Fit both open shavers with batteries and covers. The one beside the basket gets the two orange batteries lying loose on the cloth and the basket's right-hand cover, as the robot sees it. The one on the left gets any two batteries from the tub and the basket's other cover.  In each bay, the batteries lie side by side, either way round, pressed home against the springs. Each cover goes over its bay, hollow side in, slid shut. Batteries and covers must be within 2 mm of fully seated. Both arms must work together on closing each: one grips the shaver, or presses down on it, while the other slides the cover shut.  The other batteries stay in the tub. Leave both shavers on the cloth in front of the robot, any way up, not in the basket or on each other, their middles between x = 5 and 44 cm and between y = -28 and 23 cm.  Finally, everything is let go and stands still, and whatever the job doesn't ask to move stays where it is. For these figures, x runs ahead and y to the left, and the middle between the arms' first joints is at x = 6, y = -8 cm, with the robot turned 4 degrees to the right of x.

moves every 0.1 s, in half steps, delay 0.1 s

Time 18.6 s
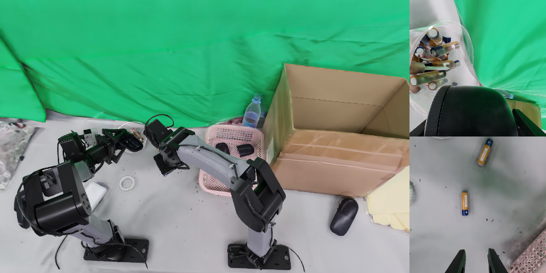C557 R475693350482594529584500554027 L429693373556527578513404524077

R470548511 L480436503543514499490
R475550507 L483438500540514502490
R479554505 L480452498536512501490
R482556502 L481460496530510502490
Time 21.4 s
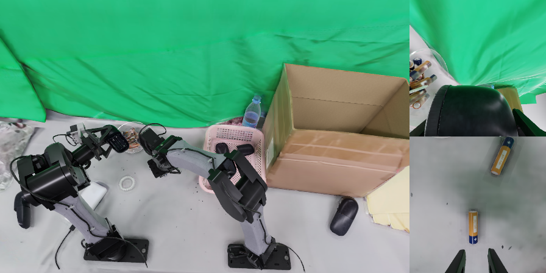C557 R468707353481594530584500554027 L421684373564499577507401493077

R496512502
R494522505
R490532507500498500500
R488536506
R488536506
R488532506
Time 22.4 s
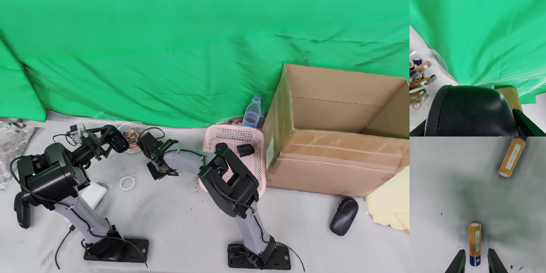C557 R466715354481594529584500554027 L421684373564499577507401493077

R500520510
R500522510
R500520510
R501516508
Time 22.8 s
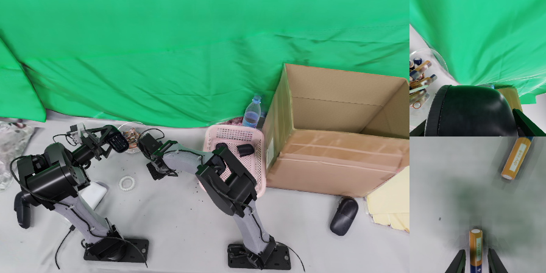C557 R465717355481594529584500554027 L421684373564499577507400493077

R501510506
R502506504
R502504504
R505504503
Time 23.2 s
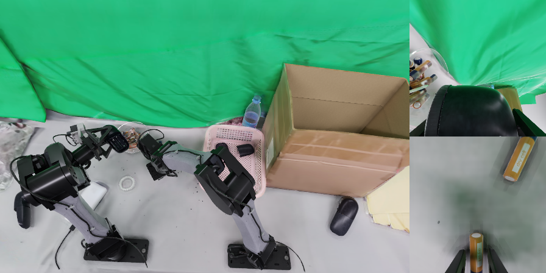C557 R464718355481594530584500554027 L421684373564499577507400493077

R505504503
R503504502
R502504501
hold
hold
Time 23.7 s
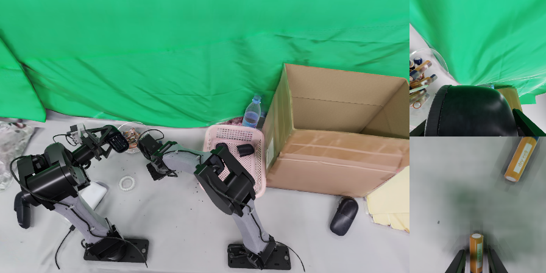C557 R464718355481594530584500555027 L421684373564499577507400493077

hold
hold
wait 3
R501500498499500502474
R501500498499500502474
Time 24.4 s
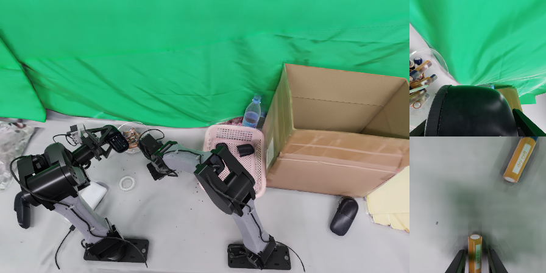C557 R464719356481594530583500555020 L421684373564499577507400493077

R503500500498500499487
R503500500498500499487
R501500498498500499487
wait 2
R503474500
R503446500
R505418496497504500490
R507390493498510503490
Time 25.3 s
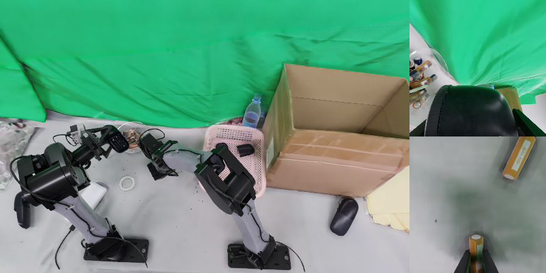C557 R466718355482595528584500555014 L421684373564499577507400493077

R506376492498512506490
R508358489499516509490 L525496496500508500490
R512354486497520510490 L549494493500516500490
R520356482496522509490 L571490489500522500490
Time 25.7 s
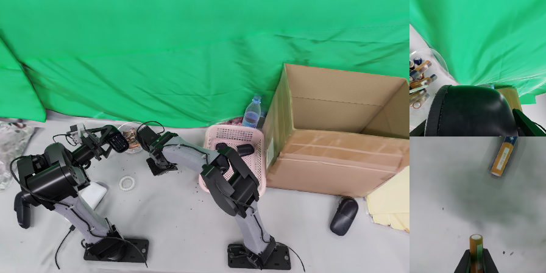C557 R467707354485596525586500552009 L422684374564499577507400493077

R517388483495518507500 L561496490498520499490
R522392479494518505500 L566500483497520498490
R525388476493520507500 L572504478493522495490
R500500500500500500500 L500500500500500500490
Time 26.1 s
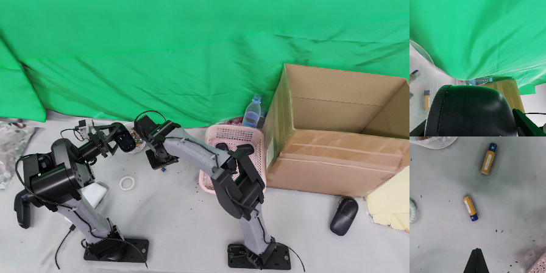C557 R470696353487596523589502545000 L430681374571498571508401490077

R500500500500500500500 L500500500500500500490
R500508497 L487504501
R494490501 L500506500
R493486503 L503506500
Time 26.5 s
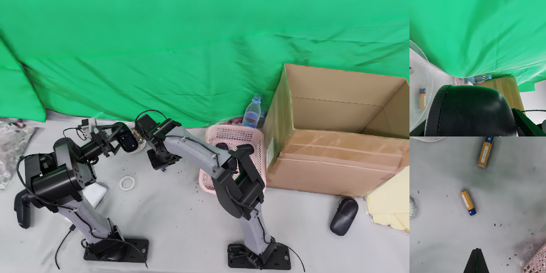C557 R471696352488597520590502544000 L432680374572498570508401489077

R493486503 L503504500
R493486503 L480512500497494498490
R493486503 L438526500494482498490
R493486503 L417532500492476497490
R493486503 L434532500493482495490
R493488503 L472530502493492495490
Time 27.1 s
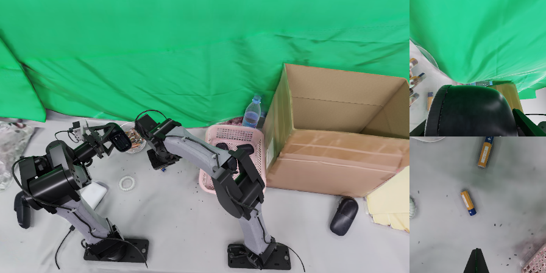C557 R471696352488597520590502544000 L423681373565498576508401491077

R496490502 L496522502
R497492500 L502512501
R497492500 L502512501
R499494502 L502512501
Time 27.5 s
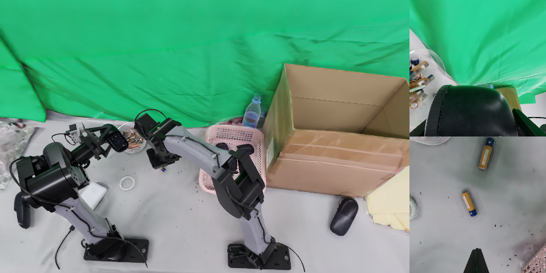C557 R470695353487597521590502544000 L421683373564499577507401493077

R500496500 L500512500
L500508500
hold
hold
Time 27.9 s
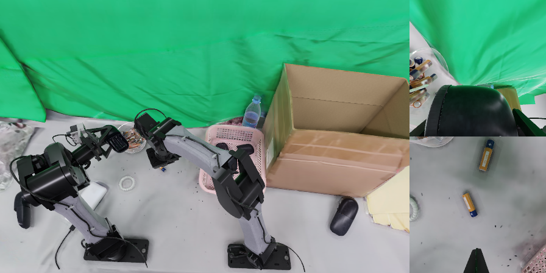C557 R470695353487597521590502544000 L421684373564499577506400494077

hold
hold
hold
hold
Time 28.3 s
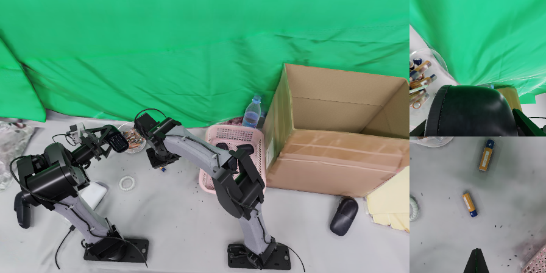C557 R470695353487597521590502544000 L421684373564499577507400493077

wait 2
R499506502502494501500
R490526510505478503500
R480552518511458505500
R471570521514442508500
R467570526517438510500
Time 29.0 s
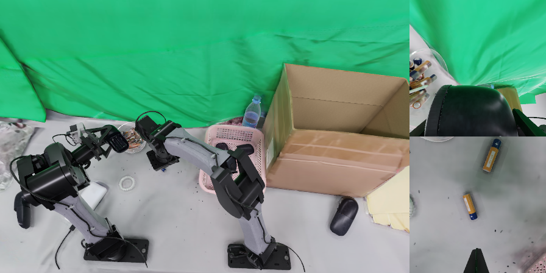C557 R470699353486597522585501553000 L421684373564499577507400493077

R465552529518448513500
R471532524512464511500
R476518517507478510500
R483516510503488507500
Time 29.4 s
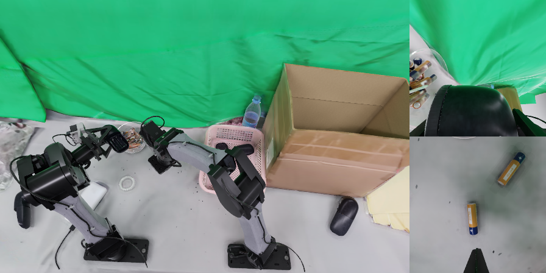C557 R467705356478594524571498570000 L421684373564499577507400493077

R489520505499492504500
R493522503498494503500
R494522501498496503500
R497520500
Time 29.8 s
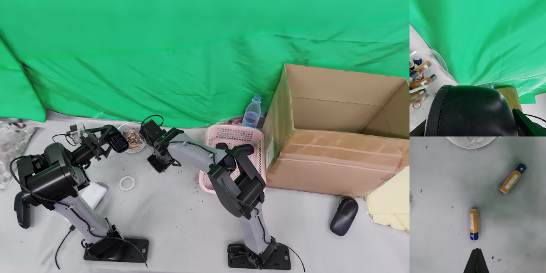C557 R465705357475593525568499573000 L421684373564499577507400493077

R498518499
R498514499
R498512499
R501510498
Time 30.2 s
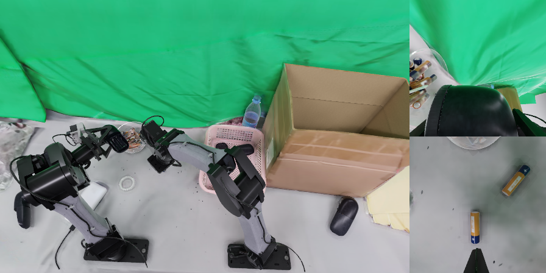C557 R465706357473593525568500574000 L421684373564499577507400493077

R501504498
hold
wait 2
R496510499500500500526
R488520499500498500526
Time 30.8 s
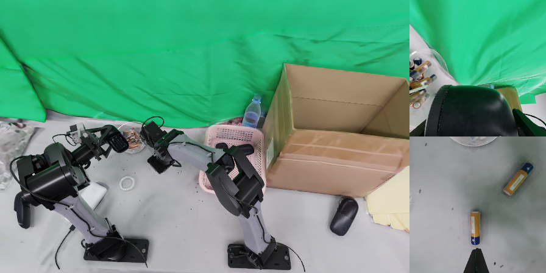C557 R465707357474593524568500574004 L421684373564499577507400493077

R486532500500498500518
R484536501
R486534502
R485528504
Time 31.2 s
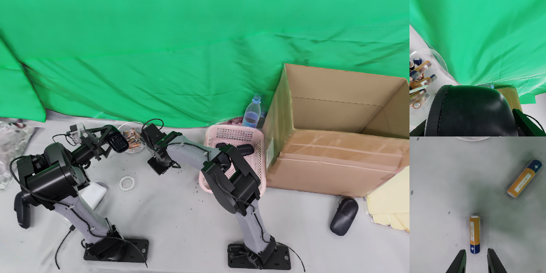C557 R464712357475594523568500574026 L421684373564499577507400493077

R486516502
R488514504
R488514504
R489514502
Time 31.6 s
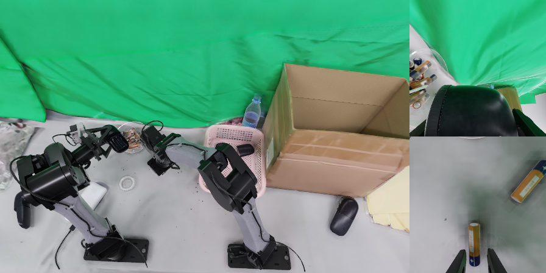C557 R463715358474594524568500574026 L421684373564499577507400493077

R490516500
R489516502
R489516502
R490512500
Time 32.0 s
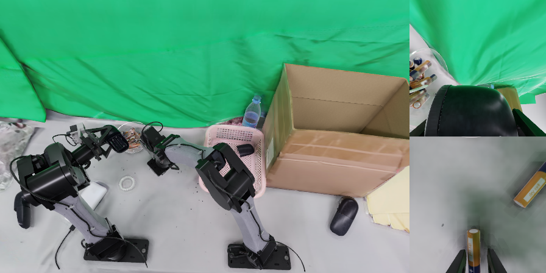C557 R462718359474594524568500573026 L421684373564499577507400493077

R491506499
R492500497
R494502498
R495502497
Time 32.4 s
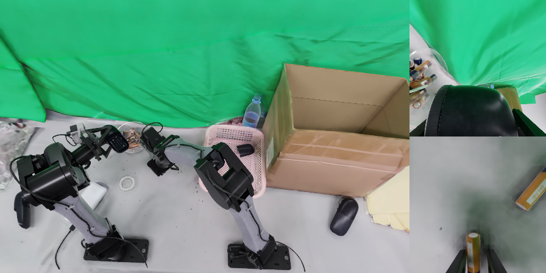C557 R462719359474594524568500573026 L421684373564499577507400493077

R495502497
R495500497
R496500495
R496500495
R498500496
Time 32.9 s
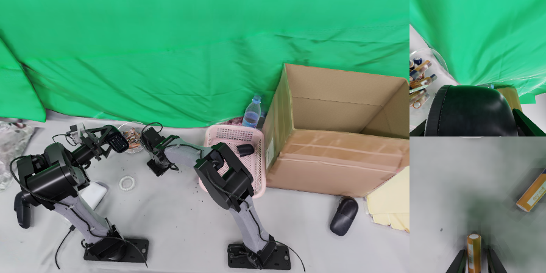C557 R462719359474593524568500574026 L421684373564499577507400493077

hold
hold
hold
R502500501498500499474
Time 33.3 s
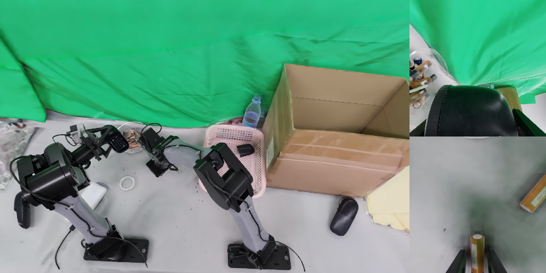C557 R461719359474593524567500574026 L421684373564499577507400493077

R502502501498500499474
R502500501498500499488
R502500501498500499488
R502500501498500499487
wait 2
R502476501
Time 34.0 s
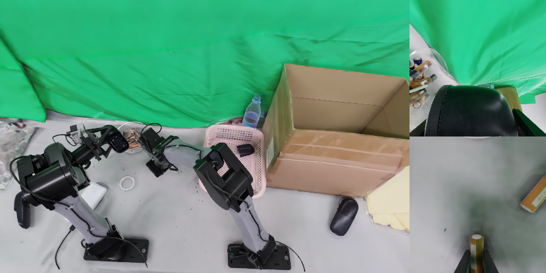C557 R461719359474593524567500574014 L421684373564499577507400493077

R502452501
R508424496497506500490
R510400493498512503490
R513394489498516503490
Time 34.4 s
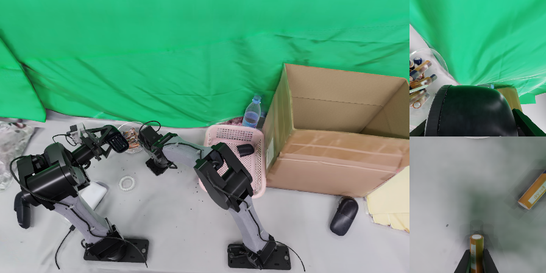C557 R462716358476595521567500574014 L421684373564499577507400493077

R519376487498522506490
R522362486498528506490
R528356485498532506490
R533356482497536505490 L527496497500508500490
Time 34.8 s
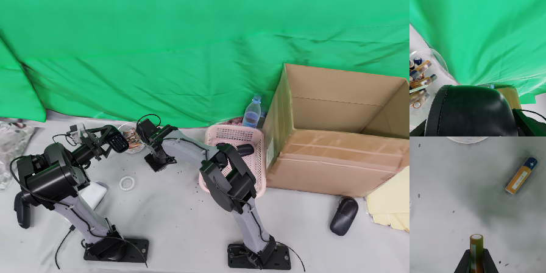C557 R463706357479596519574503568014 L421684373564499577507400493077

R541362477495536504490 L552492493500516500490
R545366475493538503490 L571488489502522501490
R547376472493538503490 L584480489503526502490
R550384467493540503490 L586470485505528503490
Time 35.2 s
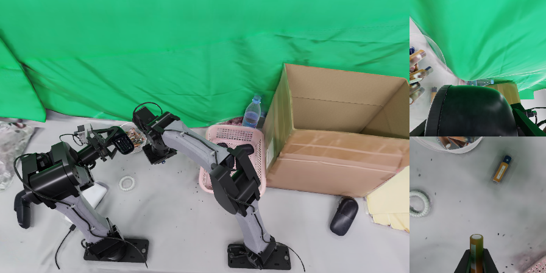C557 R466691355481597518583506556014 L428686373569500573505400495077

R550398467493536503490 L578466484507526505490
R555416468493538503490 L580472481507528505490
R556432469493542503490 L586480480505532503490
R551442473495538504490 L573486481503528502490
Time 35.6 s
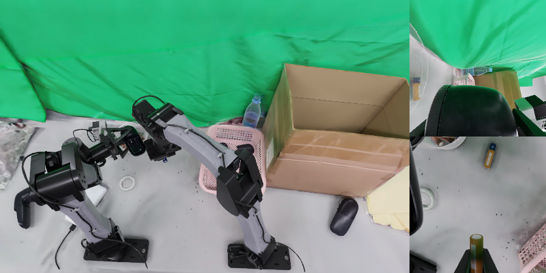C557 R471683351485598515591507542014 L441684372578500563505400494077

R550454474495538504490 L576492480506528502490
R551466473494538505490 L577496479506526502490
R553474471493538503490 L578500480508526503490
R543474477495528504490 L582510482509526501490
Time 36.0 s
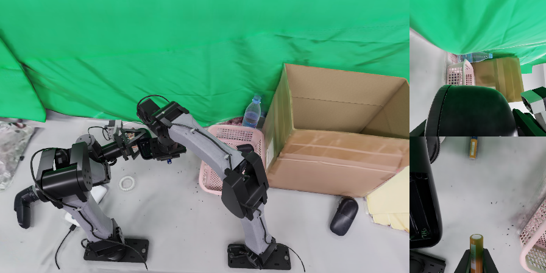C557 R476681349488599513596508526014 L454684369586500551503400495077

R529470484499518504490 L574518486509524501490
R522470486502512504490 L567520489509522501490
R521470488502508504490 L542504493510514503490
R521470488502506504490 L534494497513510502490
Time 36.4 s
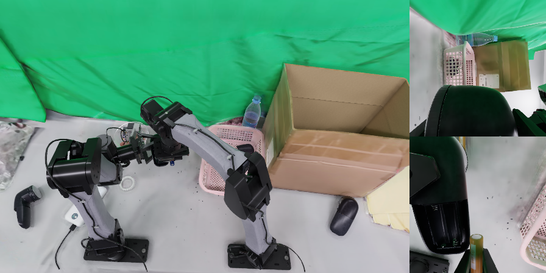C557 R478681348489599511598508518014 L467689366593501538502400496077

R521470488503506502490 L532488500513510502490
R518470488505506503490 L536490501513510502490
R512478494 L532490503513510502490
R507490497 L524488507514508500490
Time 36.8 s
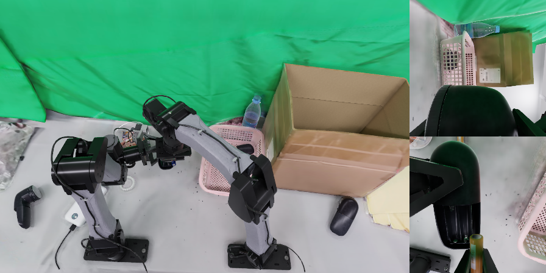C557 R480678346488598512598510516014 L472690364595501532502400497077

L519488511514506500490
R500506503 L520484514514504500490
R499506502 L521482512514504500490
R499506502 L521482512514504500490
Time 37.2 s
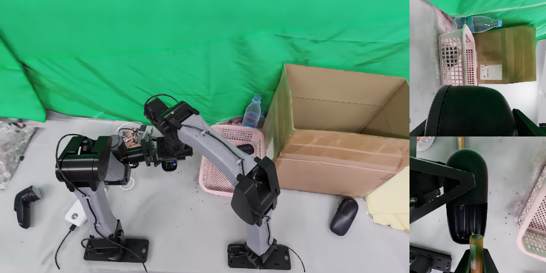C557 R481676346487598513598511515014 L475692363596501528502400496077

R499506502 L514482515514502500490
R499506502 L508482516513500499490
R499504502 L504482518513498499490
R499504502 L503482517513498499490
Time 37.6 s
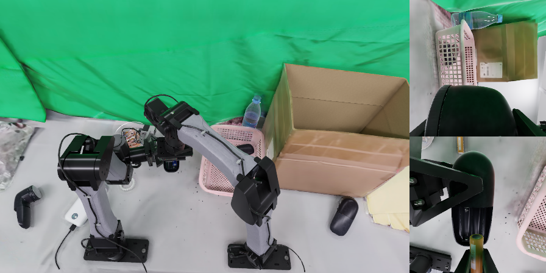C557 R481676346487598513598511515014 L477692362597501525502400496077

R499504502 L503480517512498501490
R499504502 L503480517512498501490
R499504502 L502484514510498500490
R498502503 L501488508507498500490
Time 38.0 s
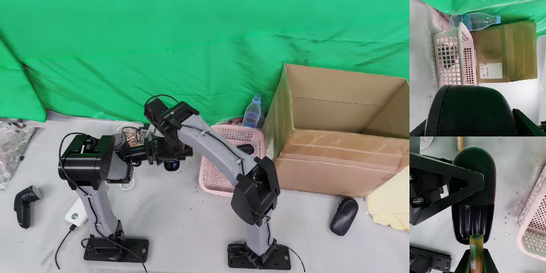C557 R481677346487598513598511515014 L478691364597500526502400493077

R498502503 L499490504
L499494502
L499494502
L500496500
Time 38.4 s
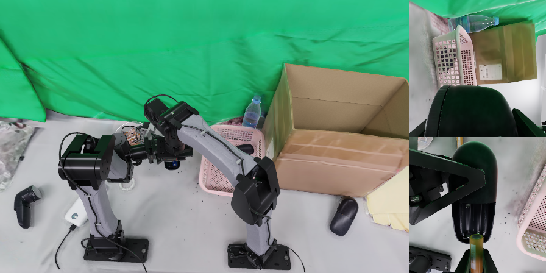C557 R481677346488598513598510515014 L478690365596500526502400491077

L500496500
L500496500
L500496500
L500496500
L500496500
L500496500
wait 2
